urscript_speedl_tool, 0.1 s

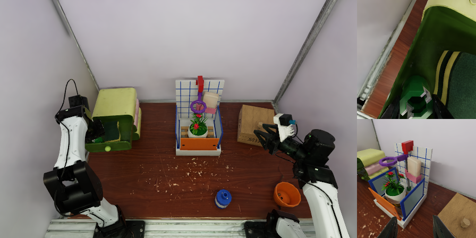R 311 576 414, -56 21 80, 82 1 57, 44. L -380 676 455, -17 94 29, 87 1 50, 40. Camera 883, -1 78 63, 100 1 0

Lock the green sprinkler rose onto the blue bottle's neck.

speedl(in_tool([0.000, 0.000, 0.000, 0.00, 0.00, 0.00]), a=5) # right
rq_move(129) # right
speedl(in_tool([-0.007, -0.007, -0.069, 0.06, -0.10, 0.01]), a=5) # left
rq_move(176) # left
